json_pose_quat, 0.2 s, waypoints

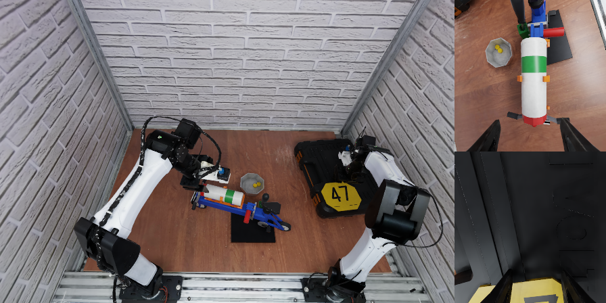R 386 -419 92, 22 -1 -97, -5 -100 0, 50. L 268 120 259, 10 -46 -88, -94 25 -24, 61. Camera -115 66 891, 63 -1 -78, 1 -100 2
{"right": {"position": [0.386, -0.419, 0.092], "rotation": [0.002, 0.993, -0.025, 0.112], "gripper": 0.050}, "left": {"position": [0.268, 0.120, 0.259], "rotation": [0.095, 0.573, -0.784, 0.221], "gripper": 0.061}}

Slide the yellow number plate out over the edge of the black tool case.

{"right": {"position": [0.363, -0.416, 0.091], "rotation": [0.001, 0.994, -0.026, 0.103]}, "left": {"position": [0.268, 0.120, 0.258], "rotation": [0.095, 0.572, -0.784, 0.221], "gripper": 0.062}}
